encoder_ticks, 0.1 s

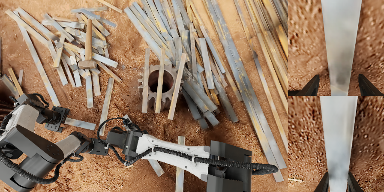R joints 84 111 78 -57 0 43, 38 47 35, 0 -1 -100, 65 -76 1, 30. L joints 54 73 33 -50 0 -30, 101 436 13, 0 -1 -100, 99 -11 0, 64. Camera 49 -5 727, 29 9 -95, 12 -99 -6
3000,3310,2931,1394,2049,2535,30,2659,2884,2428,1476,2051,1705,64

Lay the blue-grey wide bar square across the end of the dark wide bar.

3011,3225,2976,1263,2116,2362,0,2659,2890,2423,1493,2051,1705,64
